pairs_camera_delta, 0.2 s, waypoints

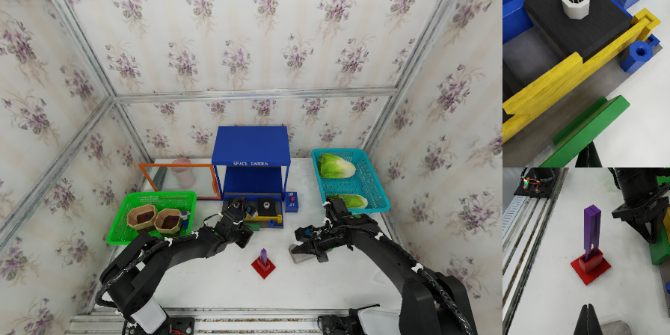R 147 275 709, -80 45 40, -9 -74 66, 0. L -14 252 864, 46 13 88, 75 47 -47, 0. Camera 860, -3 -66 -75

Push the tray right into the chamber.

R: position x=+0 y=+0 z=+0 rotation rx=+0.0 ry=-0.2 rz=+0.1 | L: position x=+0 y=-44 z=+32 rotation rx=+3.7 ry=-3.7 rz=-6.6
